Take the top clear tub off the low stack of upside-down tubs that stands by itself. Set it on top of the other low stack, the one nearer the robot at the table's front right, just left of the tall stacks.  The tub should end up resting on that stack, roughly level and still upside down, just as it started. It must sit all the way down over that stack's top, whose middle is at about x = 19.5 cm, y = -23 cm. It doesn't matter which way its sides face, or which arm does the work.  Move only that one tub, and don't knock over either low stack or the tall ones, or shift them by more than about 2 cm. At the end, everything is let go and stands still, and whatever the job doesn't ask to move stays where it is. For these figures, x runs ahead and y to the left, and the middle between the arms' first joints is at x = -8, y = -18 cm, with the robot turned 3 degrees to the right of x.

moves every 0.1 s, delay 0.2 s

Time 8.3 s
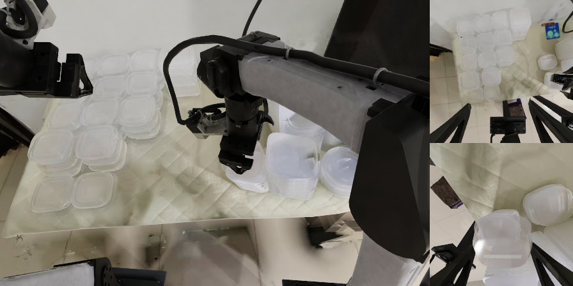C557 R513622322507600499529499596085 L437571326501588547600502495092

hold
R498499500
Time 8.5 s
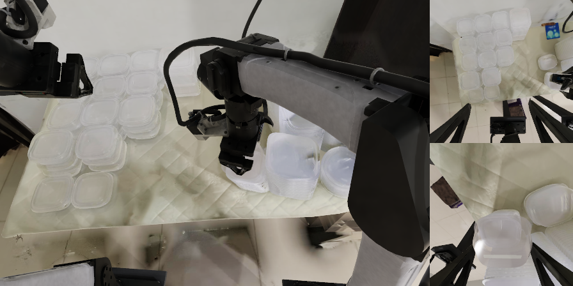C557 R513622322507600499529499596085 L437571326501588547600502495092

R498499500
R498499500
R498499500
R498499500
R498499500
hold
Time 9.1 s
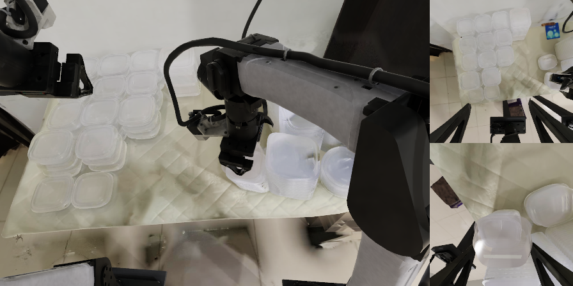C557 R513622322507600498529500596085 L437571326501588547600502495092

hold
hold
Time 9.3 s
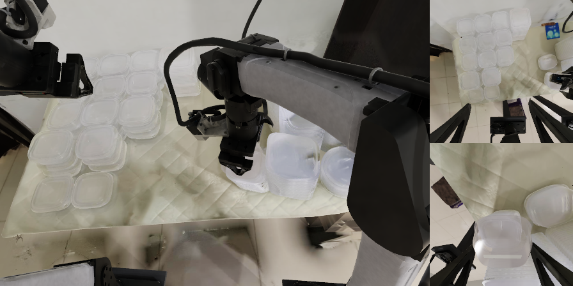C557 R513622322506600498529500596085 L437571326501588547600502495092

hold
hold
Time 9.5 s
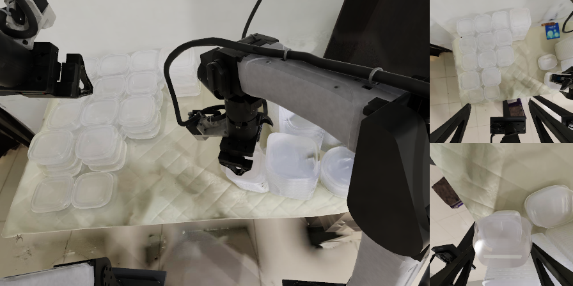C557 R513622322506600498528500596085 L437571326501588547600502495092

R503496500502500501500
R506494499504499502500
R509502497503499502500
R509506496503498501500
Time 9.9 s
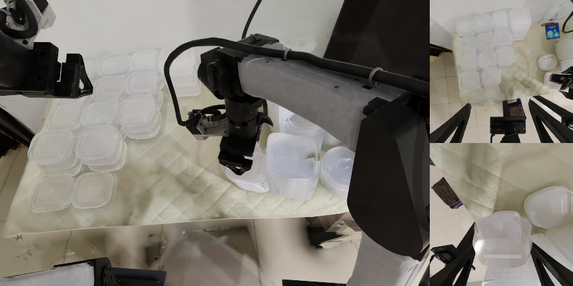C557 R513623322505600498528500596085 L437571326501588547600502495092

R506515496500498500500
R504523496497499498500
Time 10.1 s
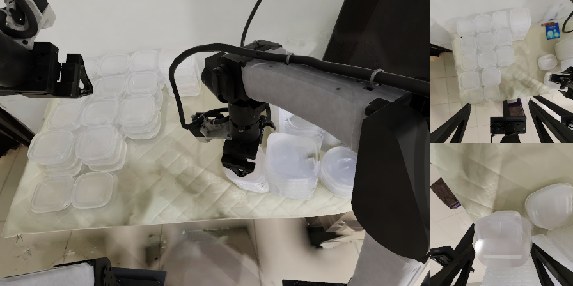C557 R515626322505600499528499596085 L437571326501588547600502495092

R503519497497499498500
R502518497497500498500
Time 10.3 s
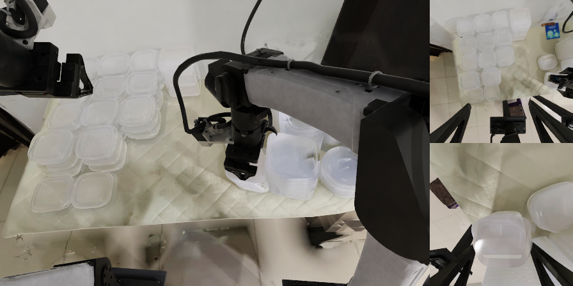C557 R515628322505600499527499596085 L437571326501588547600502495092

R502513497
R502509497
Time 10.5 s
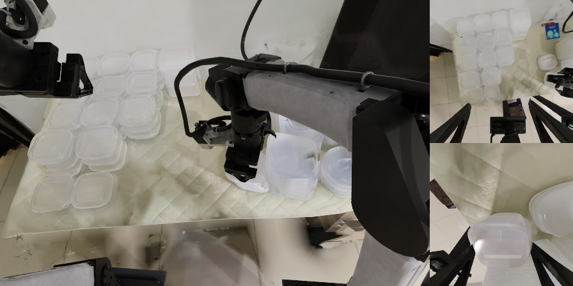C557 R515631322505600498527500596085 L437571325501588547600502495092

R502506497499500499514
R502505497499500499508
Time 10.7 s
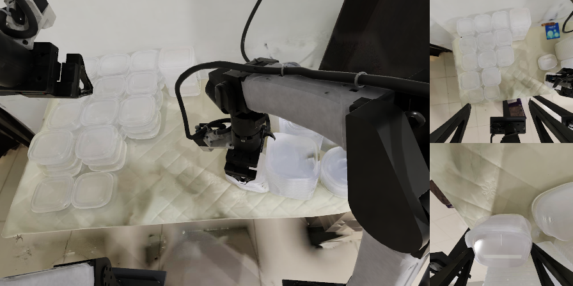C557 R515632321506600498527501596085 L437571325501588547600502495092

R501504498499500499505
R501503498
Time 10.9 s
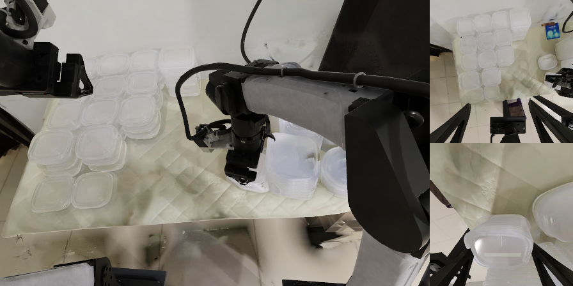C557 R516633321506600498527501596092 L437571325501588547600502495092

R501502498
R501503498
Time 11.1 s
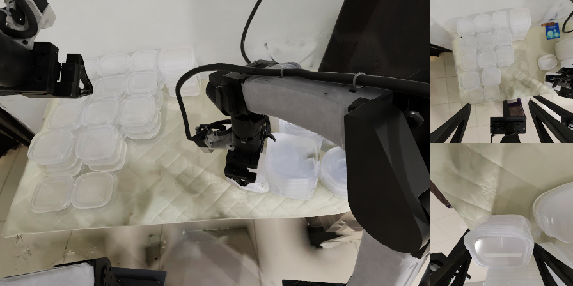C557 R516633321506600498527501596092 L437571325501588547600502495092

R500490501501500501500
R498476504504500502500
R497463504505500503500
R497452505506500503500
R497448504506500504500
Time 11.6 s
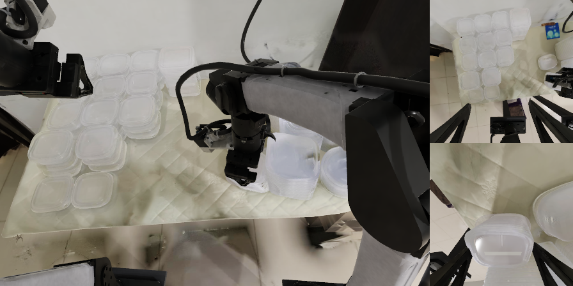C557 R516632321506600497527501596092 L437571325501588547600502495092

R497448503506500504500
R498457502505500503500
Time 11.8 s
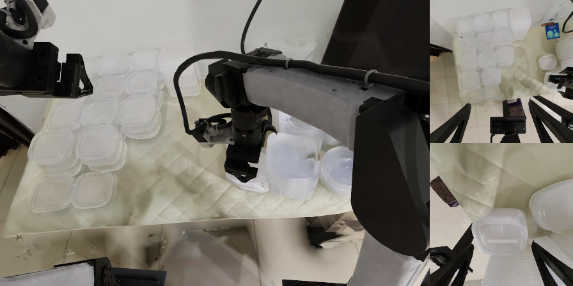C557 R516626321506600497527501596092 L437571325501588547600502495092

R498465502505500503500
R499487500502500501500
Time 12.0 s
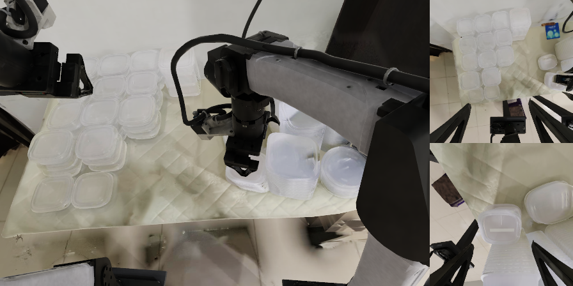C557 R515620322505600498527500596092 L437571325501588547600502495092

R501505498498500499500
R501506498
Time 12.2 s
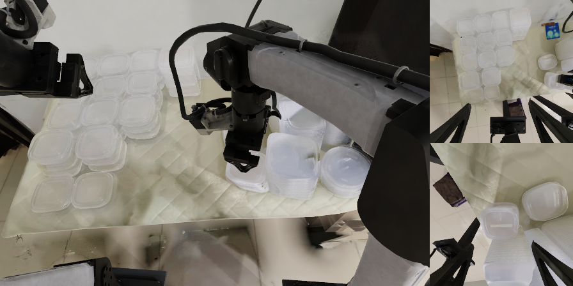C557 R515617322505600499527500596092 L437571325501588547600502495092

R502505496
R502505497
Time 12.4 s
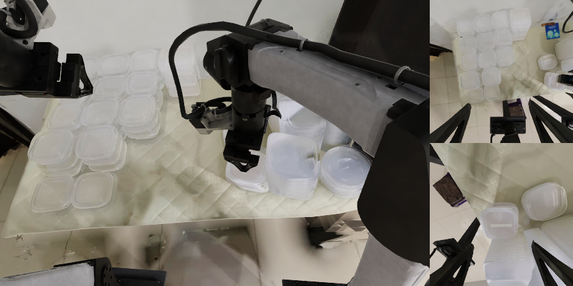C557 R515617322505600499527500596092 L437571325501588547600502495092

R502504497
R502504497
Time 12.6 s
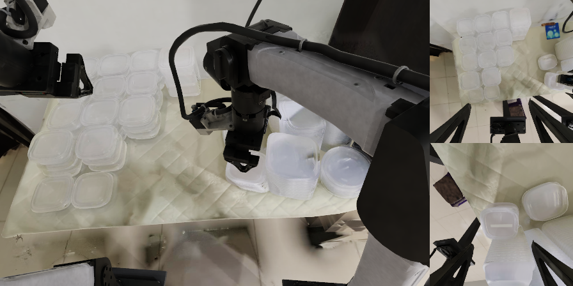C557 R515617322505600498527500596092 L437571325501588547600502495092

R502504497
R502504497
R502504497
R502504497
R502504497
R501503498
R501502498
hold
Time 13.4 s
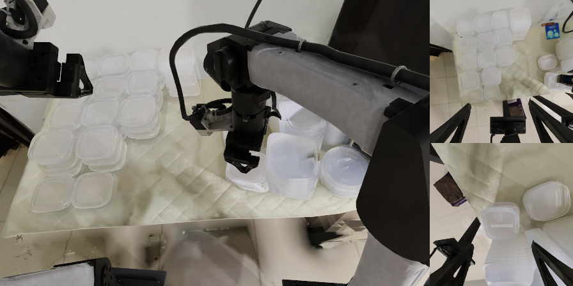C557 R516618322505600497527501596092 L437571325501588547600502495092

hold
hold
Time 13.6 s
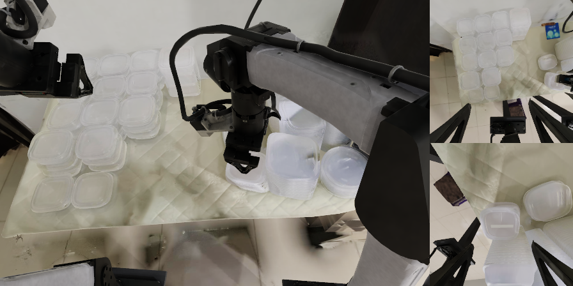C557 R516618321506600497527501596092 L437571325501588547600502495092

hold
hold
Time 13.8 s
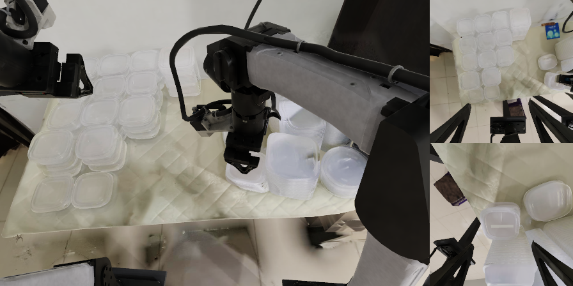C557 R516618321506600497527501596092 L437571325501588547600502495092

hold
hold
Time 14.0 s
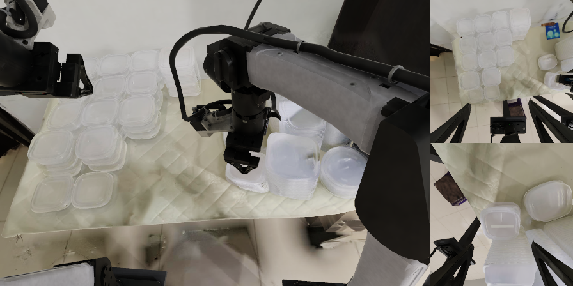C557 R516618321506600497527501596092 L437571325501588547600502495092

hold
hold
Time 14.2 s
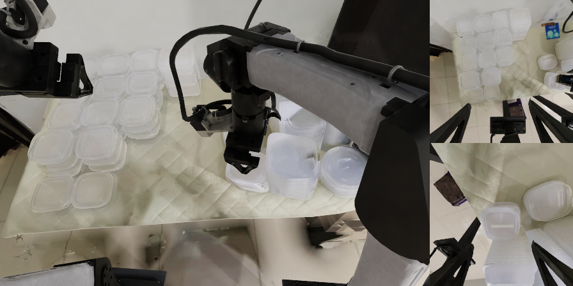C557 R516618321506600497527501596092 L437571325501588547600502495092

hold
hold
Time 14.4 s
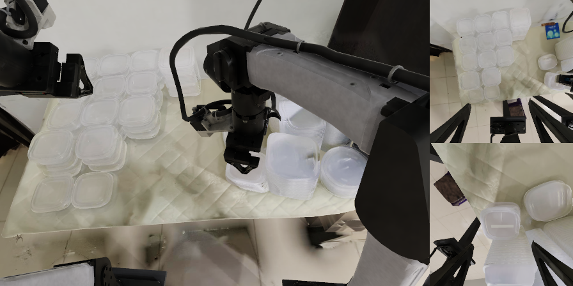C557 R516618321506600497527501596092 L437571325501588547600502495092

hold
hold
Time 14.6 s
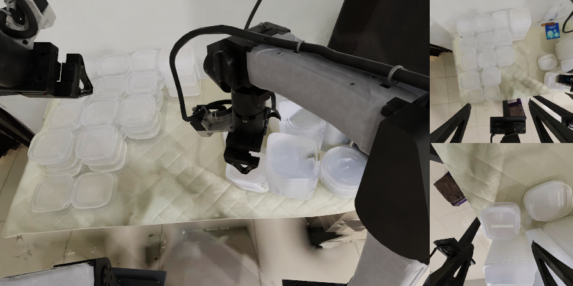C557 R516618321506600497527501596092 L437571325501588547600502495092

hold
